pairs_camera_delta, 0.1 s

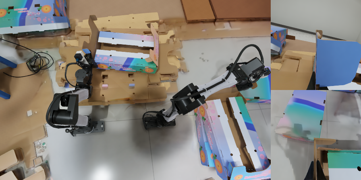R 591 -33 826, 70 21 69, 14 90 -42, 3. L -275 -224 907, 3 -98 22, 97 -2 -23, 3. Camera 1017, 3 -36 -93

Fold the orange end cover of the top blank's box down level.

R: position x=-1 y=+10 z=+1 rotation rx=+6.4 ry=-2.5 rz=-0.4 grip=-3 | L: rotation rx=+0.1 ry=+0.0 rz=-0.1 grip=-3
